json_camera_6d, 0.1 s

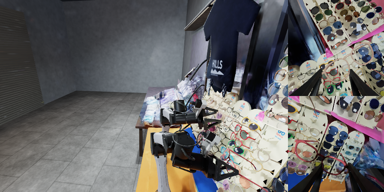R 299 252 490, 98 14 -13, -11 -16 -98, 60. L 353 98 678, 93 -14 -34, -19 63 -76, 64. Camera 860, 0 -95 -30
{"right": {"position": [0.299, 0.252, 0.490], "rotation": [0.159, -0.977, 0.138, -0.106, -0.156, -0.982], "gripper": 0.060}, "left": {"position": [0.353, 0.098, 0.678], "rotation": [-0.321, -0.767, -0.555, -0.187, 0.626, -0.757], "gripper": 0.064}}

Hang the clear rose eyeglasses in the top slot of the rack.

{"right": {"position": [0.299, 0.252, 0.490], "rotation": [0.158, -0.978, 0.139, -0.105, -0.156, -0.982], "gripper": 0.054}, "left": {"position": [0.383, 0.106, 0.646], "rotation": [-0.395, -0.689, -0.607, -0.179, 0.706, -0.685], "gripper": 0.059}}
